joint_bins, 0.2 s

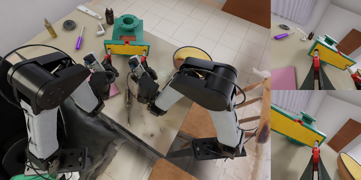R joints 53 129 47 81 60 -30, 378 -47 97, 99 -11 -1, -9 -85 52, 10. L joints -37 122 31 88 -31 -32, 398 119 99, 99 -10 -4, -7 -86 51, 10. Camera -26 46 605, 46 -7 -89, -8 -100 4

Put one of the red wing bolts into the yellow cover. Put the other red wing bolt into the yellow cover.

126 128 128 127 128 128 0 128 127 129 126 128 128 0
